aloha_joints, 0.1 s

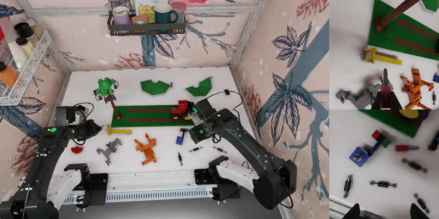R joints 26 54 45 -66 1 1, 163 -225 132, 23 11 -97, 42 -91 -1, 63. L joints 1 45 37 -50 23 -20, 207 240 147, 49 -38 -79, 12 -87 49, 12. Camera -193 -48 893, 55 -3 -83, -4 -100 0
[0.013, 0.792, 0.645, -0.872, 0.401, -0.348, 0.13, 0.458, 0.951, 0.793, -1.152, 0.011, 0.021, 0.66]

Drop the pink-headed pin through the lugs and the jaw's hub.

[-0.258, 0.849, 0.782, -1.177, 0.523, -0.537, 0.00, 0.458, 0.951, 0.793, -1.152, 0.011, 0.021, 0.66]
